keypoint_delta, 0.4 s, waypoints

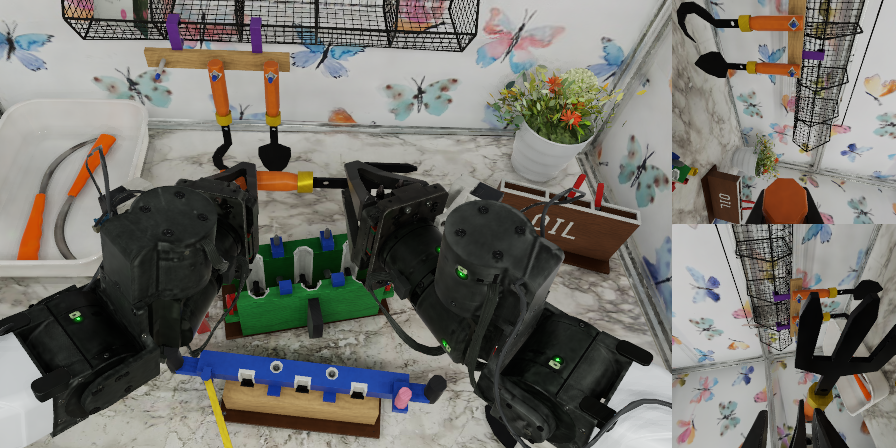R 42 369 322, -47 12 87, -4 99 -16, 31. L -71 402 349, 23 21 95, 1 -98 21, 20. Camera 698, 5 80 60, 100 -6 0

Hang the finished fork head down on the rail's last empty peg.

R497536490486539494523542492 L485488525496525496486484506
